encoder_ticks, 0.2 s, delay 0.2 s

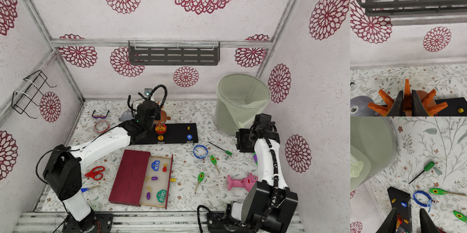R joints -20 77 62 -50 -16 74, 311 -366 168, 50 11 -86, -87 2 -50, 31. L joints -40 101 80 0 -37 -11, 454 45 274, 96 -3 -29, -5 -100 -5, 10. Camera -134 -58 887, 64 -1 -77, -1 -100 1
1824,2919,2755,1474,1864,2894,31,1588,3203,2960,2042,1626,1928,10

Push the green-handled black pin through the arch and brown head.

1793,2991,2772,1443,1826,2994,30,1551,3315,2862,2490,1534,2048,0
